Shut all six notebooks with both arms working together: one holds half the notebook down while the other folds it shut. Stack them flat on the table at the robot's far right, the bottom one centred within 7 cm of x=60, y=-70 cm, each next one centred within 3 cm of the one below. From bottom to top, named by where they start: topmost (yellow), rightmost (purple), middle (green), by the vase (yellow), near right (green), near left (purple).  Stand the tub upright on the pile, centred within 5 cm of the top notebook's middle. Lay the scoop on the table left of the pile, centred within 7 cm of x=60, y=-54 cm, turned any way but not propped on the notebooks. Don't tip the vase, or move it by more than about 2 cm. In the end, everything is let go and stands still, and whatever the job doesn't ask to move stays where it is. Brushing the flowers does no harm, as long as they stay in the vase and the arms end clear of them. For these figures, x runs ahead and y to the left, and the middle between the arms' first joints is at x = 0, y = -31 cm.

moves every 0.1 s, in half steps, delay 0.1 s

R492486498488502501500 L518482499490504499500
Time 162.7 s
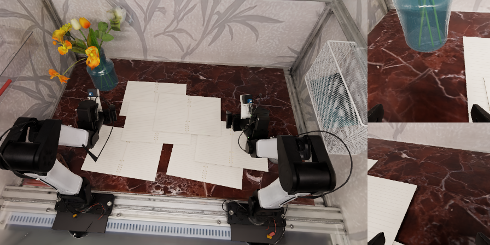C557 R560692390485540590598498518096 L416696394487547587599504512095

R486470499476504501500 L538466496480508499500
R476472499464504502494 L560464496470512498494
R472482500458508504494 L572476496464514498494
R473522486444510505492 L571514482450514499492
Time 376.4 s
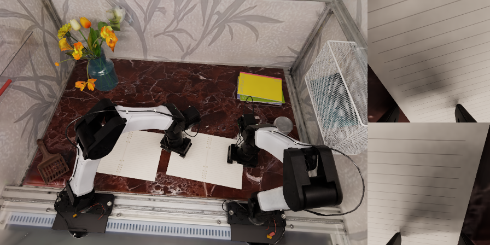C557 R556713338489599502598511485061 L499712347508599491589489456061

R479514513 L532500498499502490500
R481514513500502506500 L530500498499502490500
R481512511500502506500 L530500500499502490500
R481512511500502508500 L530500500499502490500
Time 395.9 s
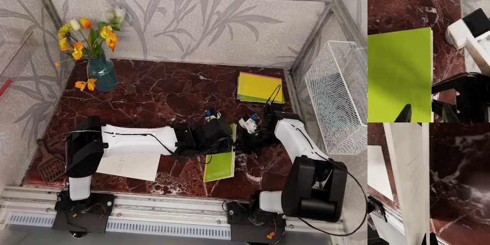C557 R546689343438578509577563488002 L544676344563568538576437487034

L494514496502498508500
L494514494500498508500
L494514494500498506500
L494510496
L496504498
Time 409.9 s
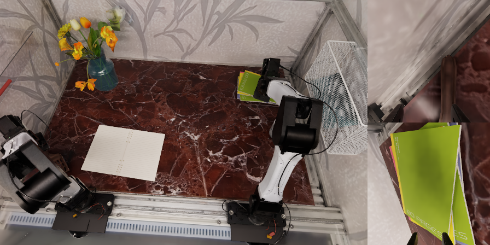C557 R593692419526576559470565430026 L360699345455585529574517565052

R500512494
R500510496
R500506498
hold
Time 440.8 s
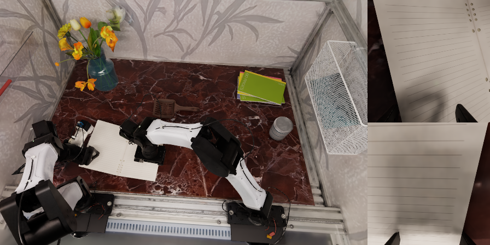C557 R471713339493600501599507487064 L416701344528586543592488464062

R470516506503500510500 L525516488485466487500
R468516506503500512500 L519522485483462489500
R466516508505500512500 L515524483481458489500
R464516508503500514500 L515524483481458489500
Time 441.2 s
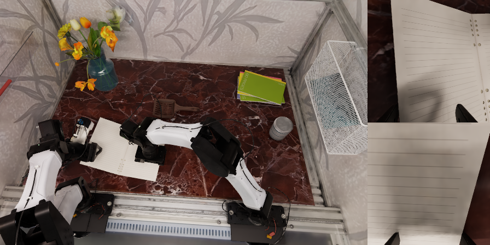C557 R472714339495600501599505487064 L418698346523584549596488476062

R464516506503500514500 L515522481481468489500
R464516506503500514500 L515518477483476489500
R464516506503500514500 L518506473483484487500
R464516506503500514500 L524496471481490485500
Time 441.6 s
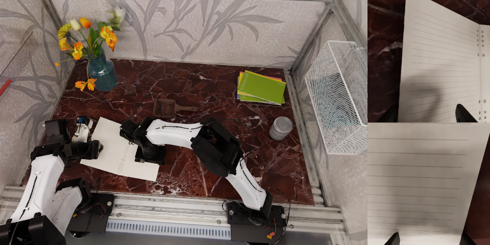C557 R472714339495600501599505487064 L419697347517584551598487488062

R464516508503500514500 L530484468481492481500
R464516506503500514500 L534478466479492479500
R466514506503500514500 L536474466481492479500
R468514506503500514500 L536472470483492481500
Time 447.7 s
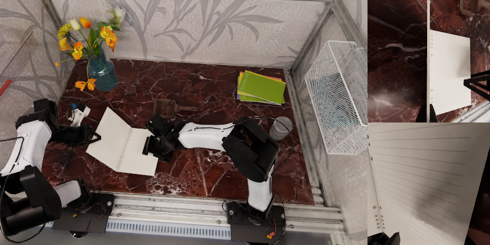C557 R470705343450586506585551488064 L427684349553578534584446494002

R472436494503500510500 L508512492516504491498
R470434494503500512500 L510510493512504491499
R468430494505500514500 L510510491512504491498
R470432494505500516500 L512510491512502491498
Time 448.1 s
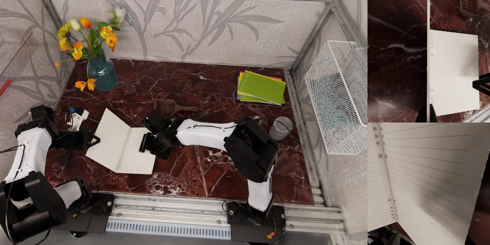C557 R468700343450586506585551488064 L426686348553576538584446491002

R476442493505500514500 L514508491510502491498
R476446495503502516492 L514506493508502492498
R476450493503502516492 L514504495506504492498
R474448496503500518500 L512502495503504490498
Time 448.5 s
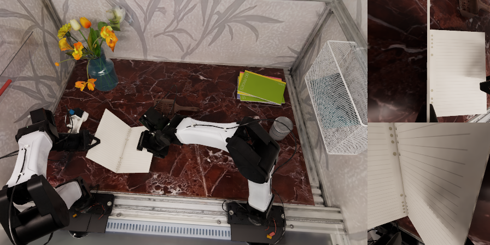C557 R466697343448585507584553488059 L426687348552575540584447490002

R472444496505500520500 L512502495503504490498
R468440498505500520500 L512502495503502490498
R470442498505500520500 L514502495504502492498
R474448498505500518482 L512498497502502494498
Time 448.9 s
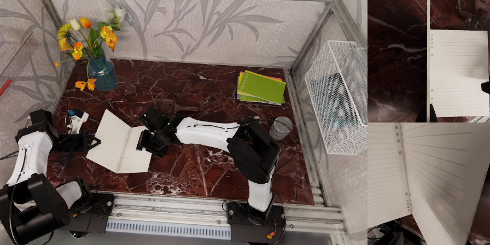C557 R465695343446584506583555488056 L426687347554574540583445489002

R480456497505500516482 L506496500
R482460497505502514490 L502496502
R484460497505502512500
R484462497505502512500
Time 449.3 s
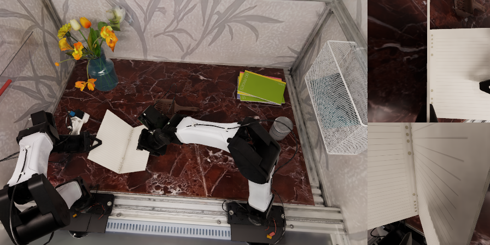C557 R464694343444583506582556488039 L427687347556572540582443488002

R486466497505500510500
R490478499504500508500
R496492500 L496500502
L496500502
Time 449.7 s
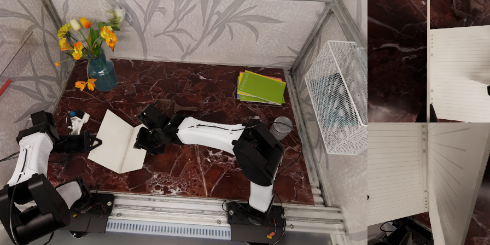C557 R462689342440579508579561489039 L428687347557572540581443488002

R502504500 L496500502
R504506500
R504506500 L496500502
R504506500
R504506500
R504506500 L496500502
R504506500 L496500502
R504506500
R504506500500500498462
R504504498500500498462
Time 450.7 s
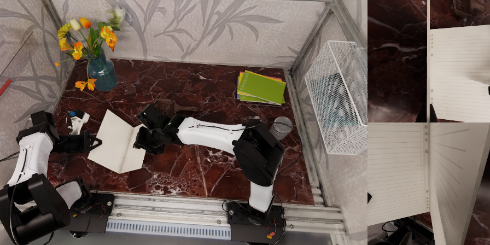C557 R461689343439579508578561489027 L427687347556572540581443488002

R502502500500500498484
hold
hold
hold
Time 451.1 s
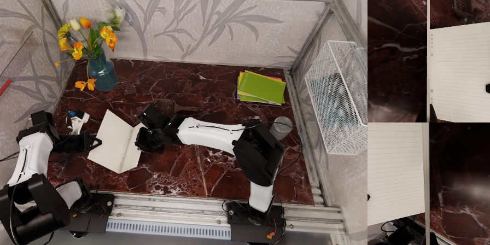C557 R462689342439579509578561489002 L427687347556572540581443488002

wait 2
L498498502502500500517
L500500502502500500517
L500500500500500500513
R496496502 L504504496
R496496502 L502504496
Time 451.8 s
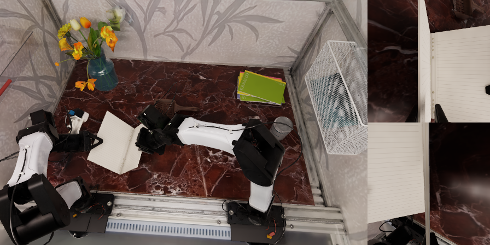C557 R462689342440580508579560488002 L427687348556572541582444487017

R496496502 L502504496
R496496502 L526486492498500498512
R496496502 L551468487498500496512
R496496502 L545470489498500496506
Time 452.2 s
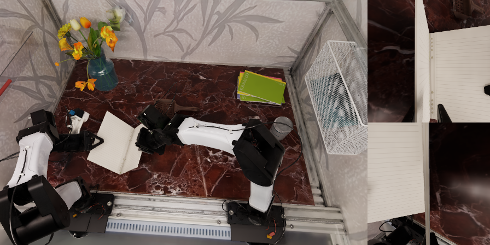C557 R462689342440580508579560488002 L429685347556572541582444486026

R496496502 L549472489496494494500
R496496502 L554476491490490493500
R496496502 L544484491492492494500
R496496502 L546484495494488496506
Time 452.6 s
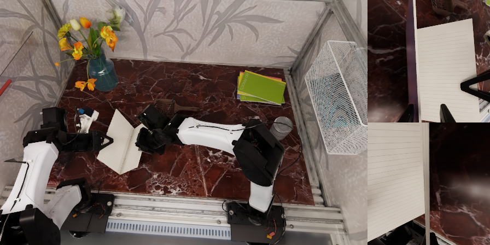C557 R462689342440580508579560488002 L439680344560570539579442482029

R496496502 L544490499494486496506
R496498502 L544496501494490498500
L534504506494486496500
L527512510494482498500
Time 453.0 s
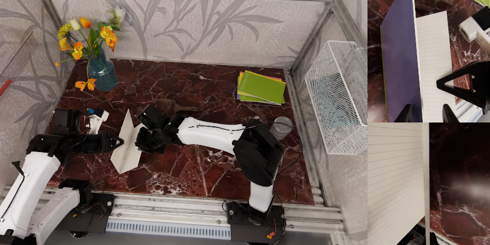C557 R462689342440580508579560489002 L449676342563568538577439481034

L527516508496484500500
L525512509498486500500
L517510513500486500500
L507510516500486500500
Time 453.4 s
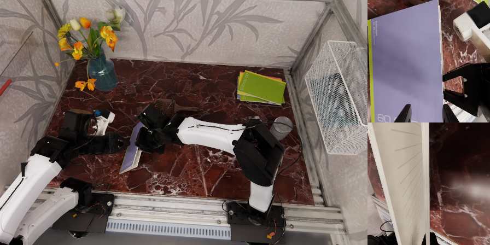C557 R462689342440580508579560489002 L454676341563568537577438484034

L505512514502488502500
L505512512502490502500
L511512509502492504500
L511510511502492504500
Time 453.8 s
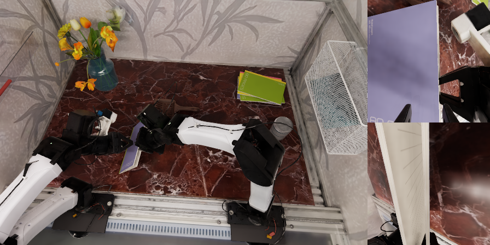C557 R462689342440579508579561489002 L456676341563568538576437487034

L511510511504492504500
L503512514504492504500
L497512514502492504500
L495514512502492504500
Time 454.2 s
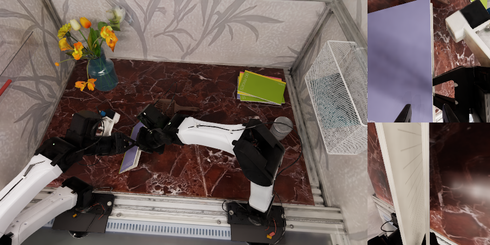C557 R462689342440579508579561489002 L459676341563568538576437486034

L495514510502494504500
L495512510502496504500
L497512510
L496510508
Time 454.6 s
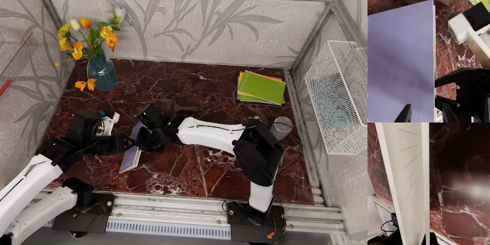C557 R462689342440579508579561489002 L458677341562568539577437488034

L498506506
L498502504
hold
hold
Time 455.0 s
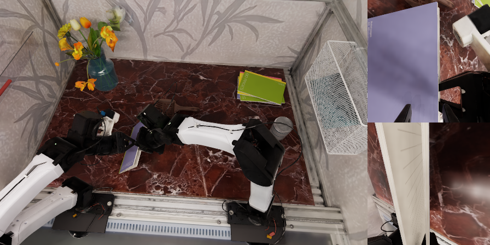C557 R462689342440579508579561489002 L458678342560568541578438488034

hold
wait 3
R500500500500500500507 L472488500
L446476501
L430464498
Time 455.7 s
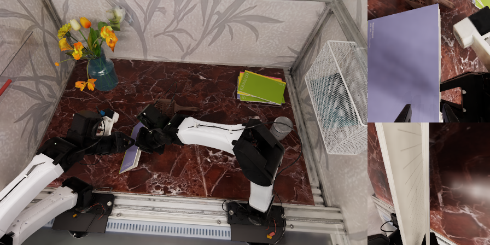C557 R462689342440579508579561489002 L455678343559569542578439490034

R500498500 L433450492502510502507
R500496500 L439450486500518504507
R500494500 L443460483496520508500
R502464500 L461476484495520514511
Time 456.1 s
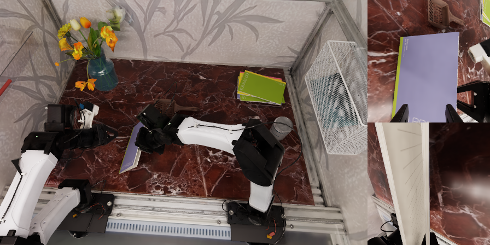C557 R462689342440579508579561489002 L441672347553571546581442496041

R502436498 L479484487495520520511
R504416498 L488490493497518524506
R526414506500506500500 L480492503498510530511
R551420515500514500500 L473494510498504532511
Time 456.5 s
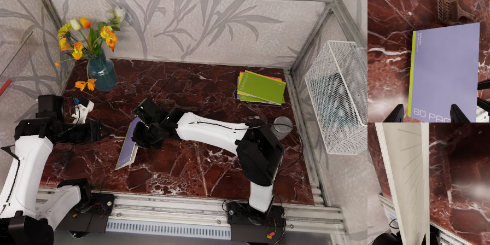C557 R459681344439578509578562489002 L435671348548577541586450493054

R570426524500520498500 L471494512496500534506
R581438541502526502500 L467496514496498534510
R587452553504532504500 L467496514496498534510
R593470555506534504500 L465496514496496534506
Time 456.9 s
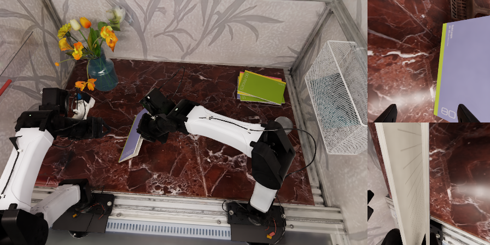C557 R467672348439578514576563484002 L432672351536585539593464492068

R572486534504526500500 L474492508498498526500
R568494534504526502500 L475492510500498526510
R571496542504528504500 L473492510498498528510
R585498547506532506500 L469492514496496532506
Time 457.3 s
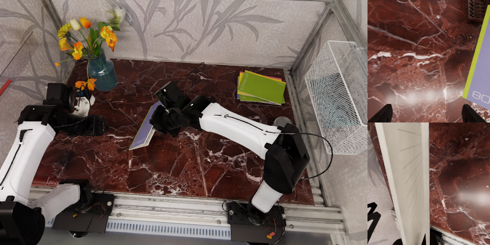C557 R477670354441577523574563476002 L429672353524589538597477493078

R569490544506528506500 L475490512498496526500
R565486544508528508500 L475500510499496524508
R565486546511528509500 L474512508499496524508
R579494549511532509500 L473520512498496526505
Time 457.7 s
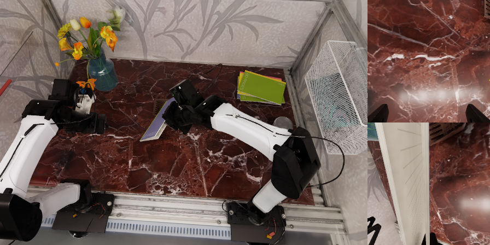C557 R487671361444576532569564468002 L426673355512592537599489493087

R564490540508526508500 L479518509497496520500
R563488542510526507500 L484512503497496512500
R565488546510528507500 L490504501500496506500
R579492549510532507500 L494500498
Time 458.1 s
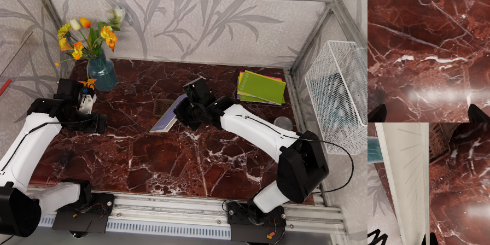C557 R497672368447574541564567461002 L423675357504593536600498494089

R566490540508528506500 L496502496
R564488540510526507500 L498500494
R567490542510528507500 L498502494
R577494548510530507500 L500500494
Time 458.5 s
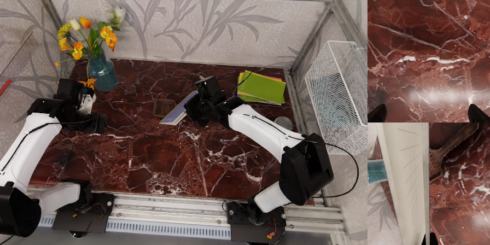C557 R506673375452572550557569455002 L423675357503593537600499495089

R564492538508526506500 L500500496
R562488538510526507500 L500498496
R566488540510528507500
R579492547510532507500
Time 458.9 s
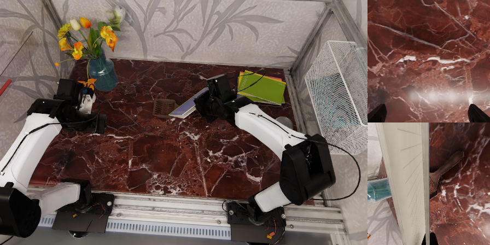C557 R516674382458570557550571450002 L423675357503593537600499495089

R566490538510526505500
R564492538510526505500
R568496540510528505500
R579500547510532507500
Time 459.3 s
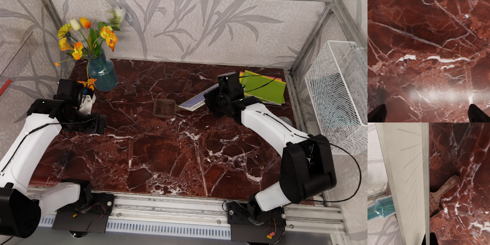C557 R525673389464567564542573447002 L423676356503593536600499496089

R566504538508526506500
R566508540506526504500
R569512542506528504500
R579512549506532506500
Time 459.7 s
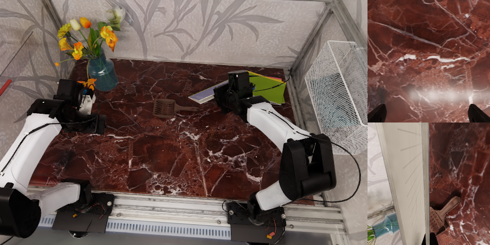C557 R535673396471564571534576445002 L423676356502593536600499496089

R566508538506528504500
R566502540508528504500
R569498544510530505500
R579500553510532505500
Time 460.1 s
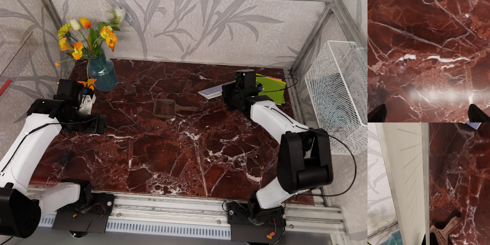C557 R545675402479563575526577442002 L423676356502593536600499496089

R569496544508528506500
R569488548510528505500
R569480554514530505500
R580480561516534505500
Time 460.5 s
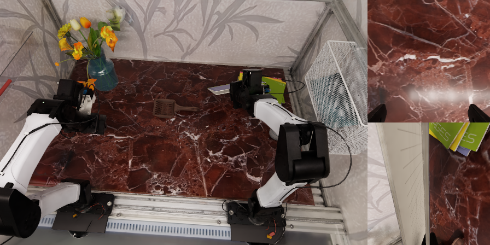C557 R555678407488562577517578440002 L423676356502593536600499496089

R567484548514528503500
R571486546512528503500
R573484550512530503500
R584484559514534505500
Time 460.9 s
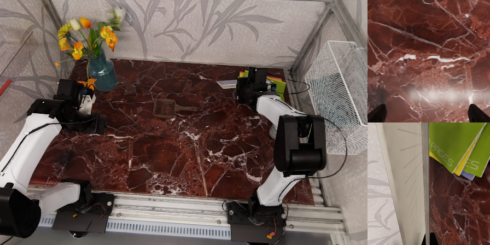C557 R564679414497560580508580440002 L423676356502593536600499496089

R571484544512528503500
R573490542510530503500
R577490544510530503500
R583492551510532503500
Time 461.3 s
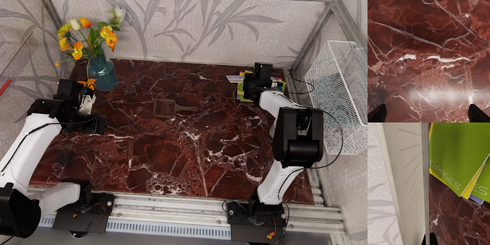C557 R573680421506558581500581442002 L423676356502593536600499496089

R572494538510528503500
R564500526506522502500
R553504519502516502500
R547506519500514502500
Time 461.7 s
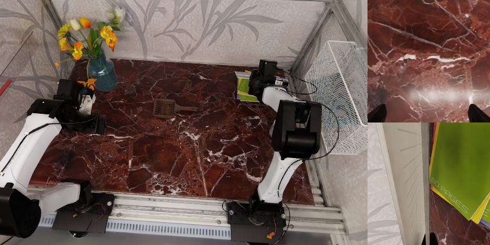C557 R582682427513557581492582443002 L423676356502593536600499496089

R545508515500512502500
R539510508498510502500
R534510504496510502500
R530508504496508502500
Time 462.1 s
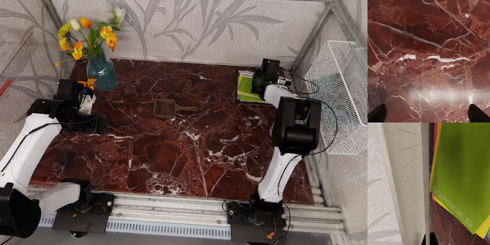C557 R587684430516558580490582443002 L423676356502593536600499496089

R528508504496508502500
R528510502496508502500
R528510502496508502500
R522508499498506502500
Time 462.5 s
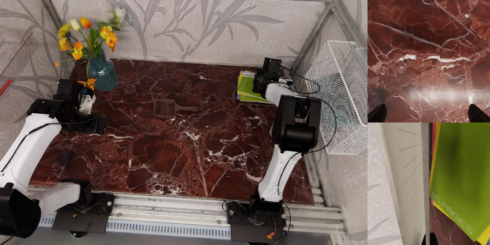C557 R589685431517559579489581442002 L423675356503593536600499496089

R518504499498506502500
R516500497
R514500497
R514500497
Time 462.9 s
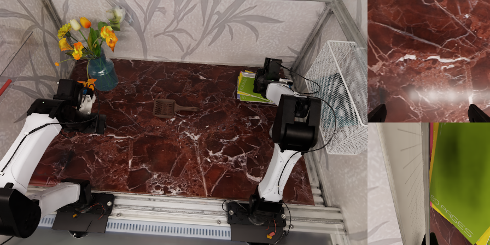C557 R590686431517560578488580441002 L423675356503593536600499496089

R514500497
R514498497
R510498499
R504498500
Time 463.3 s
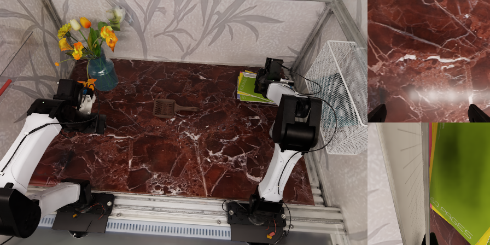C557 R591686431518560578487580441002 L423675356503593536600499496089

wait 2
R500510500
R500518500
R500524500
R500526500
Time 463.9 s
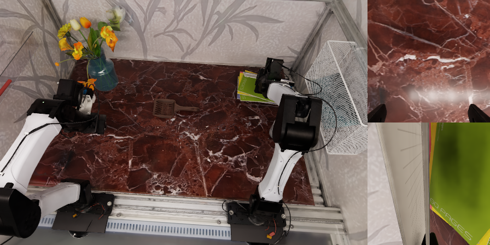C557 R592686431518561577486580441002 L423675356503593536600499496089

R498526492
R497528486
R495542476
R494548470
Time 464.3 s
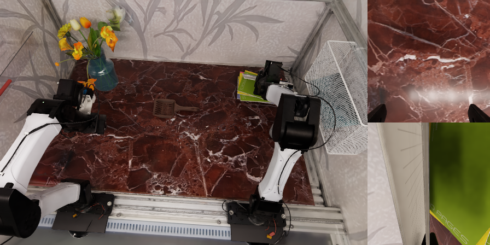C557 R592689431518560578486580442002 L423675356503593536600499496089

R492562464
R492576458494500500500
R491584456488500501500
R491590454484500501500
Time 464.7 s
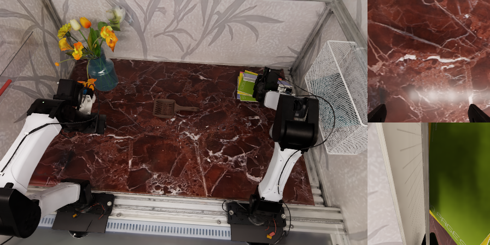C557 R592691430519553582487585449002 L423675356503593536600499496089

R493590456480500503500
R491592456478500503500
R491584454474500504525
R489578451470500506525
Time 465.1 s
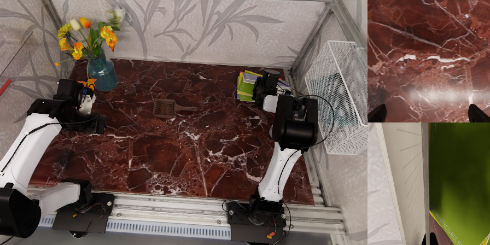C557 R592693429520551584488586451007 L423675356503593536600499496089

R489564445468500506515
R489538447470500506500
R487516447466500506500
R487494451464500508500
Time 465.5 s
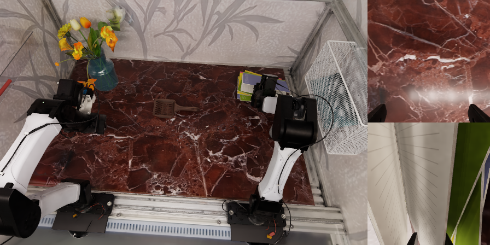C557 R591702424519562576485579440026 L423675356503593536600499496089

R490464465472500506500
R491448477480498505500
R491456477482498505500
R490472473482498505500
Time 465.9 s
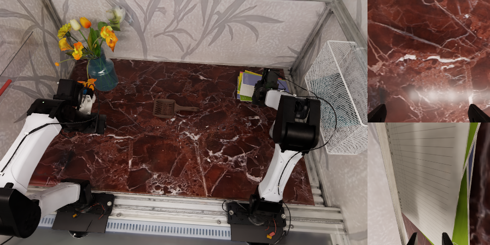C557 R591698422518570569483571432027 L423675356503593536600499496089

R490482473484498505500
R490482475486498505500
R491474479488498505500
R491468483490498505500
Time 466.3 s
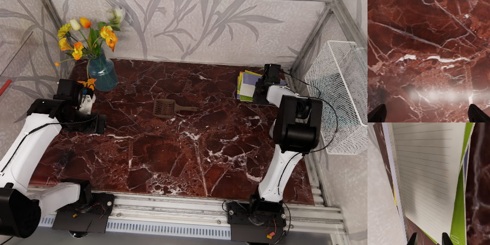C557 R590696420517575564483566427027 L423675356503593536600499496089

R491470483492498504500
R491478483494498502500
R491484481
R491484484
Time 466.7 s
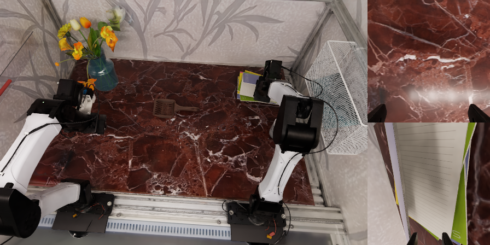C557 R590694420517577562482564425027 L423675356503593536600499496089

R491482486
R493480488
R493484490
R494494492
